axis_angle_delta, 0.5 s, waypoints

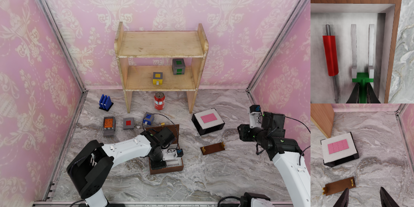R 298 -328 200, 71 0 -71, -1 -100 -1, 49. L 198 49 50, 2 -20 -98, -99 -13 1, 12. Camera -119 70 883, 64 1 -77, 0 -100 -1

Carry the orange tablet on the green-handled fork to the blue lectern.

right position: 0.0 0.0 0.0; rotation: 0.58 -0.26 0.77 0.1; gripper: 5.0
left position: 0.3 -0.2 4.0; rotation: -0.63 -0.78 0.08 0.7; gripper: 0.3
